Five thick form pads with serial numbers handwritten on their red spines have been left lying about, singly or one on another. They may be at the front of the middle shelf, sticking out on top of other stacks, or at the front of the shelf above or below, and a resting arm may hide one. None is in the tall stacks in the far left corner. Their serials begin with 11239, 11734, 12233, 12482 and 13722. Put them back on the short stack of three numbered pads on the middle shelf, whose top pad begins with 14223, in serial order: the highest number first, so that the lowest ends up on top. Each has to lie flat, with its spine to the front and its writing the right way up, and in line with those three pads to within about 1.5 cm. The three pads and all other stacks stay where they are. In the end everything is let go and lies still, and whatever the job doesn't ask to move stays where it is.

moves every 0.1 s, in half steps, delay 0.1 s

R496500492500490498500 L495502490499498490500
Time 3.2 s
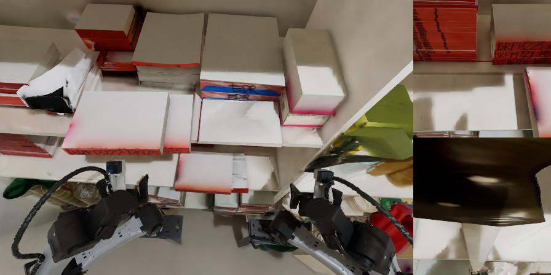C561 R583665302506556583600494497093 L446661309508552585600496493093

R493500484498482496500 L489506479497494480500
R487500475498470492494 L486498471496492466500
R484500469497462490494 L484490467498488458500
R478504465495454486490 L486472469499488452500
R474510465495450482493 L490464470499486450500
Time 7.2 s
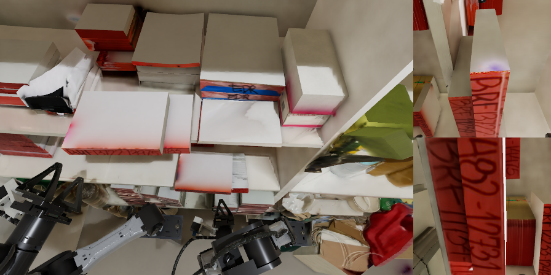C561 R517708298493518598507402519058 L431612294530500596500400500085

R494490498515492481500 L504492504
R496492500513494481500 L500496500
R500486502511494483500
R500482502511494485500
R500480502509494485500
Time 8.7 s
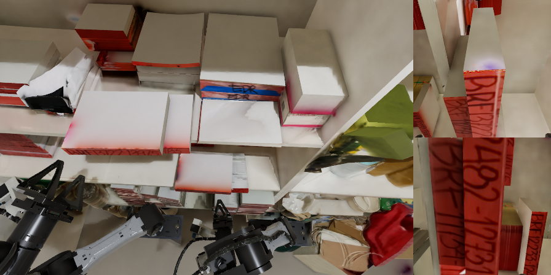C561 R517707298491512599497401512058 L432611295529500596500400500085

hold
L501500518502500498500
L502500536
L503498552
L501498554
L492494536504496494500
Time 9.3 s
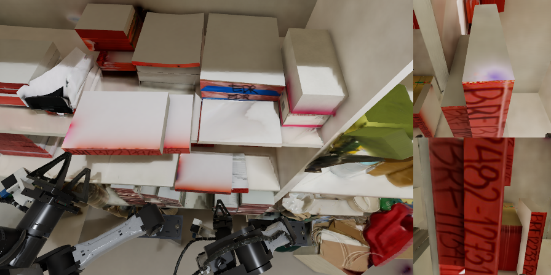C561 R517707298491512599496401512058 L434611301531502595502400501085

L488492531504492494500
L490494529504494494500
L494498528502494496500
L493498520
L489498515502496496486
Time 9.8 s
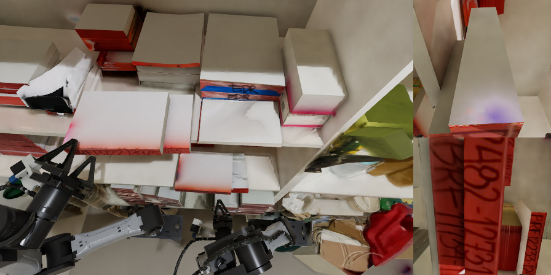C561 R517707298491512599496401512058 L435611307530500595500400500085

L491500515502496498486
L497502518500498498493
L497502516
L495502516500500498487
L497502516500500500487
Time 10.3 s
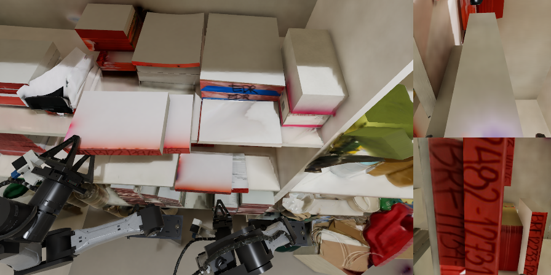C561 R516707298490512599497401512058 L435610310529500596499400500068

L499504514500500500493
L496504508
L496502504
L496502502
L498502502
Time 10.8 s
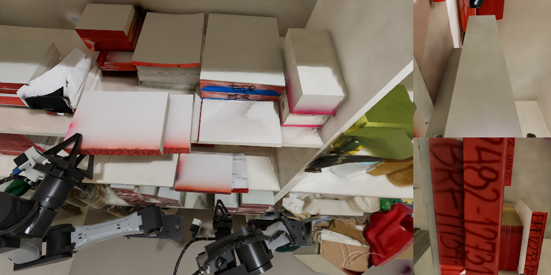C561 R516707298491512599497401512058 L435610312529499596499400500059

hold
hold
hold
hold
hold
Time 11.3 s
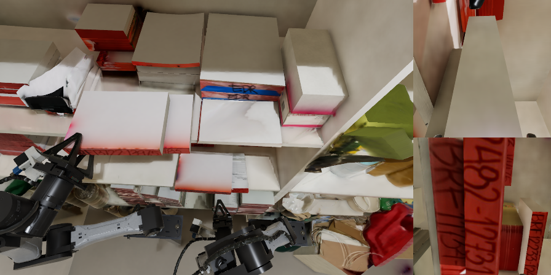C561 R516707298491512599497401512058 L434610312529499596499400500059

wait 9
L500502500500500502460
L500502500500500502460
L500502500500500502461
L500500500500500500468
L500498500500500500468
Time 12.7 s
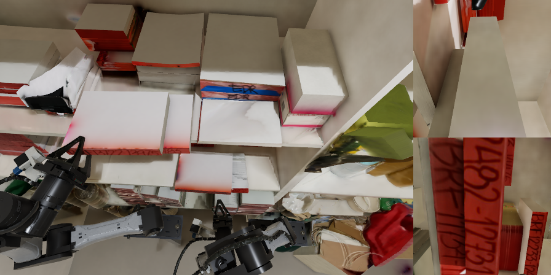C561 R516707298491512599497401512058 L434611312529500596499400500033

L500498500500500500468
L498482492502500498490
L497464486
L497442480506500494490
L501420476508498492490
L509416479509500485490
L511416483511502479490
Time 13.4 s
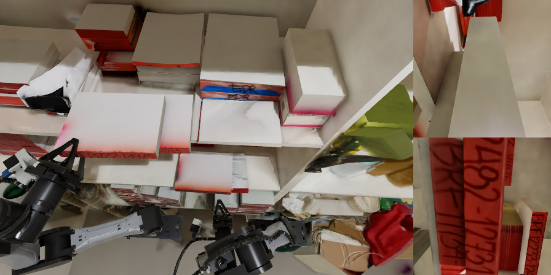C561 R516707298491512599497401512058 L432608309528502596506400501033

L511426489513504475490
L510432491512504471490
L508434496512504469490
L508434496512504469490
L508434496512504469490
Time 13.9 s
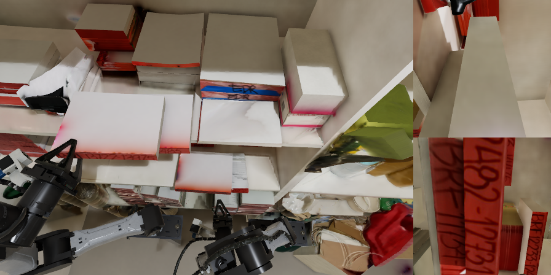C561 R516707298491512599497401512058 L433606308527503596508400501033

L508434496512504469490
L508436498512504469490
L506438498512502467490
L500442500512500465490
L492444498512498465490
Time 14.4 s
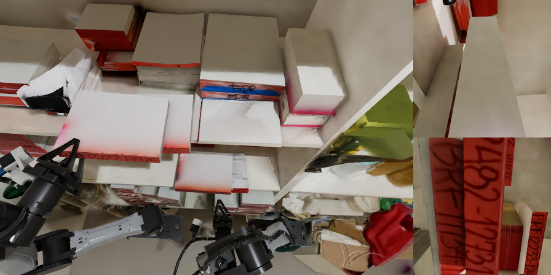C561 R516707298491512599497401512058 L435605308531504595511401501033

L488444499512496465490
L488446499512496465490
L490450501510496467490
L492456500508496472490
L492464500509498475490
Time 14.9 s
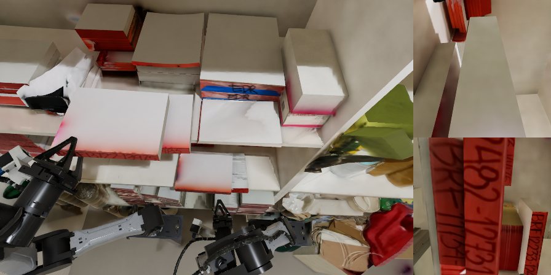C561 R516707298491512599497401512058 L435602307530499595504400498033

L496470500507498482490
L498478500505500486490
L502484498503502490490
L504486498504502492490
L504486498504502492490
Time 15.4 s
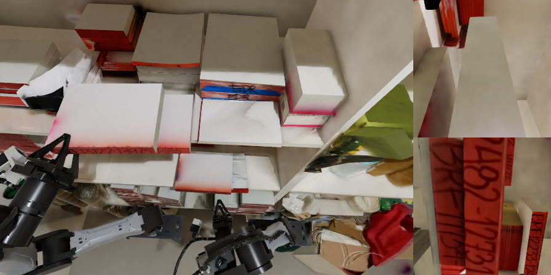C561 R516707298491512599497401512058 L433600308528497596499400497033

L504486498504502492490
L504486500504504494490
L504488500504504494490
L502486500504502494490
L502488500504502492490
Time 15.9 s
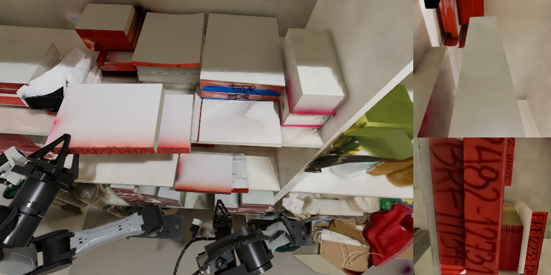C561 R516707298491512599497401512058 L434600308528497596499400497033

L500488500504502492490
L500488500504502492490
L500488500504500494490
L498488500504500492490
L501484480504500492490
L506482462504500492490
L510478433503502490490
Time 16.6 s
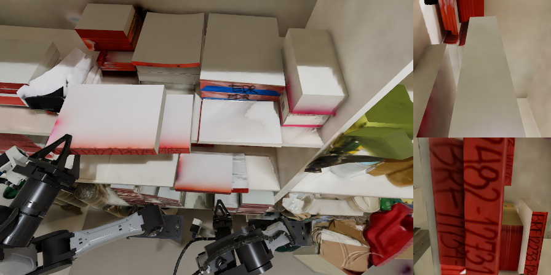C561 R516707298491512599497401512058 L434600307529497596499400497033

L514476417505504490490
L518478427506508492490
L530486426506512494490
L536490424506514496490
L535492412508514498490
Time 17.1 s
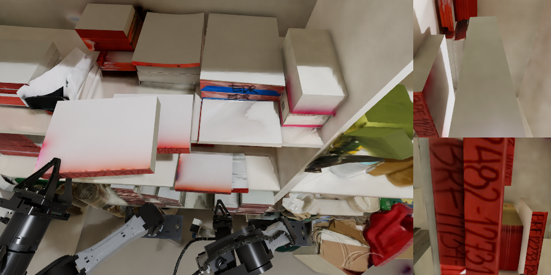C561 R516707298491512599497401512058 L436599291525494597496400495033

L526488426510512495490
L526492424512510493490
L528498420514508493490
L529504406514506493490
L518496421516506491490
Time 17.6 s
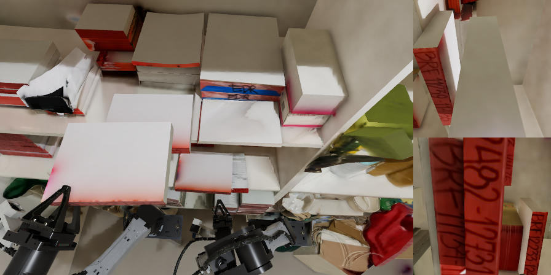C561 R516707298491512599497401512058 L442602278527496596499400496033

L525510437514508493490
L531526452508506494490
L540544456504502496490
L532532466
L531536480502502498490
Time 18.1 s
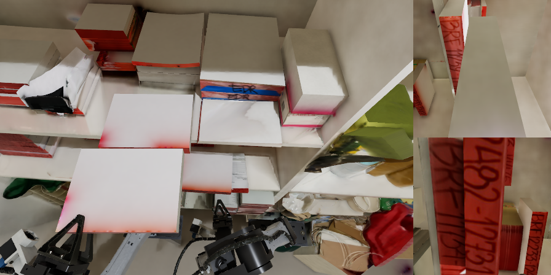C561 R516707298491512599497401512058 L448612269528497596499400498033

L534540492500504496490
L538550498498502496490
L528530495
L529518514504500496490
L532506538504502496490
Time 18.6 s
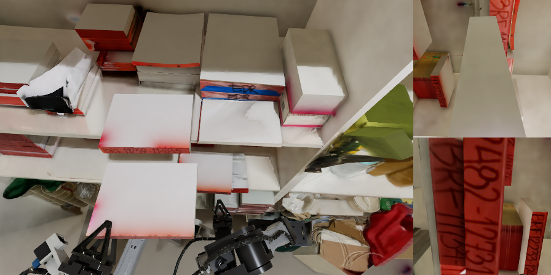C561 R516707298491512599497401512058 L454625269529508595501400508033

L535500554504500496490
L534484566510500495490
L530466571520500495490
L528454575526502493490
L526446577532500492490
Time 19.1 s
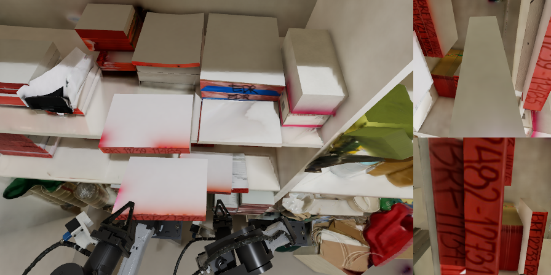C561 R516707298491512599497401512058 L461636284529524593504403524033

L524442579536500494490
L522440579540500494490
L520438579544502494490
L518436577546502496490
L518432573548502495490
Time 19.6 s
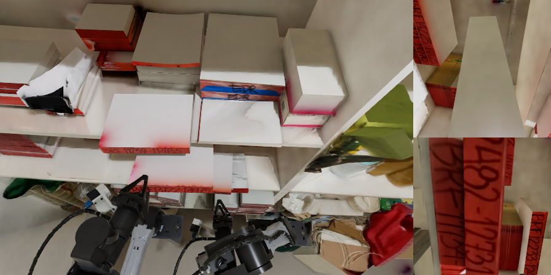C561 R516707298491512599497401512058 L465641302529524593503403524033

L516432573552500495490
L514434573554500495490
L512434569556502495490
L509436564556502497490
L507434562556502497490
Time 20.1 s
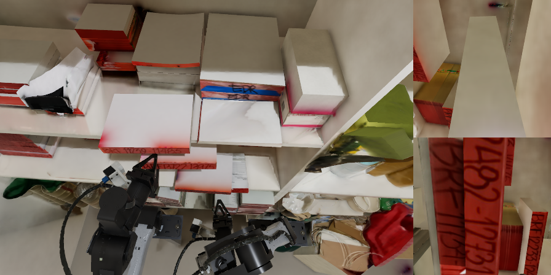C561 R516707298491512599497401512058 L469648320530518594502402518033

L503434564556498495490
L496420540552496497490
L500422540552500497490
L502426542552502499490
L504432546552502499490
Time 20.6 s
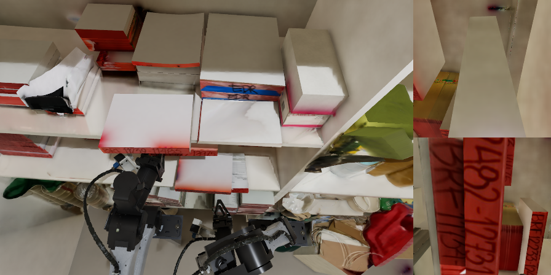C561 R516707298491512599497401512058 L469653332529512595500401512033

L503446550546502500490
L503450550546502502490
L500442542546502502490
L498440540546500504490
L498438540546500506490
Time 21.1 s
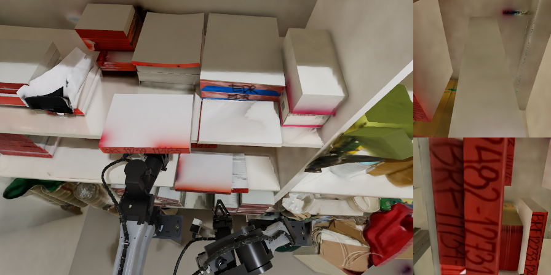C561 R516707298491512599497401512058 L470668346530514594500401515033

L498436542546502506490
L498442542540502506490
L498446544536502508490
L500436536538504508490
L502432534538504506490
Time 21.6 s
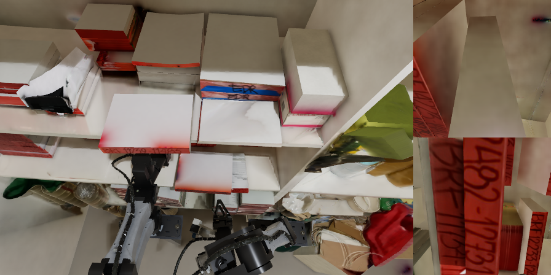C561 R516707298491512599497401512058 L470680354530520593503402520033

L502430532540504506490
L503420526540504504490
L501424522538504504490
L501430518536502502490
L501438518532502502490
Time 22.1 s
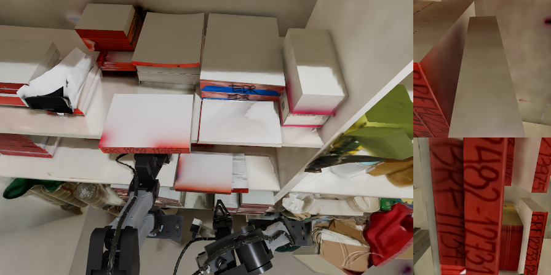C561 R516707298491512599497401512058 L470683358531520593504402519033

L501436514530502502490
L501438512528500502490
L501444510526500503490
L499448510524500501490
L497454510522498501490
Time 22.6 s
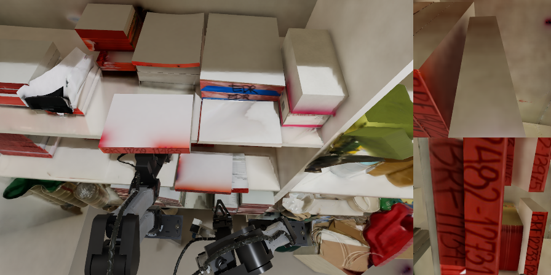C561 R516707298491512599497401512058 L470684359531518593503402518033

L499458510520498501490
L500458508520498501490
L496456508520498501490
L496456506518498503490
L496456506518498503490
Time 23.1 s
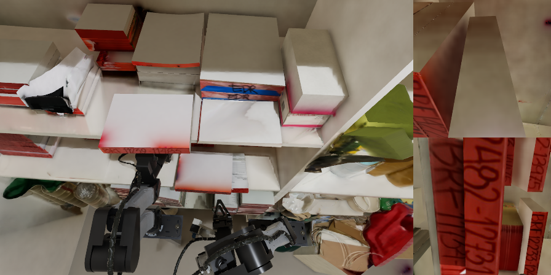C561 R516707298491512599497401512058 L470684360531517594503402517033

L496456506518498503490
L496456506518498503490
L496456506518498503490
L496456506518498503490
L498458506516498501490
L500464506514500499490
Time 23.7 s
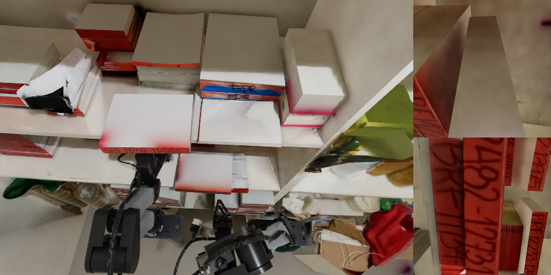C561 R516707298491512599497401512058 L470683360530516594504401515033

L500468506512500499490
L502474506510502499490
L502474506510502499490
L502496504506502500490
L502518502500502500490
L502540498490502501490
L504546492486502501490
